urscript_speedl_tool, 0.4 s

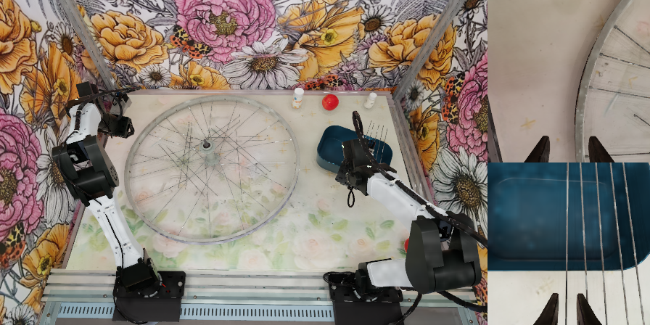R 345 839 439, 27 85 46, 89 -4 -45, 18. L -416 844 626, 16 91 38, 97 -7 -24, 36. Camera 928, 0 86 51, 100 1 0

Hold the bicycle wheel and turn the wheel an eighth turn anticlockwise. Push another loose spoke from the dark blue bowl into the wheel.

speedl(in_tool([0.000, 0.001, 0.001, -0.01, 0.00, -0.01]), a=5) # right
rq_move(205) # right
speedl(in_tool([0.020, -0.003, 0.008, -0.03, 0.00, 0.06]), a=5) # left
rq_move(153) # left
